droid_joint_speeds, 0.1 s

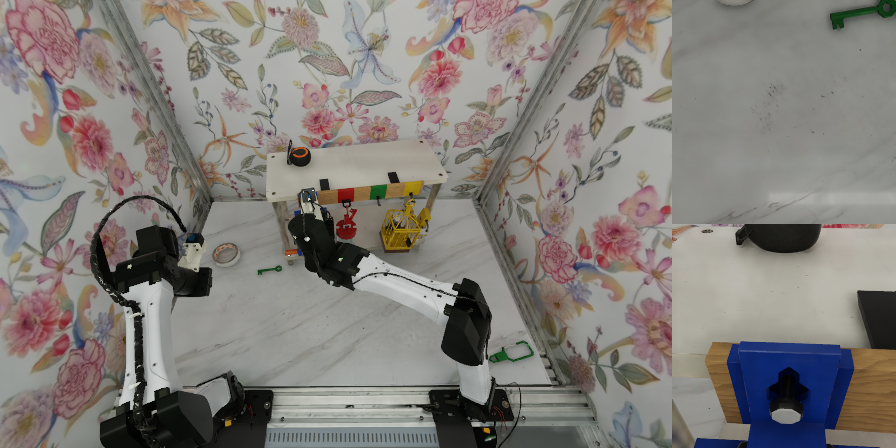R joints 58 114 104 -9 48 14, 397 102 318, 96 16 -22, 16 -99 0, 28. L joints 22 68 73 -74 9 20, 236 372 223, 40 -1 -92, -1 -100 1, 24. Camera -110 31 878, 64 1 -77, 0 -100 -1

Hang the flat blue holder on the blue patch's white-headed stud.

[0.00, 0.01, 0.01, 0.00, 0.00, 0.00, 1.00, 0.00, 0.00, 0.00, 0.00, 0.00, 0.00, 0.74]
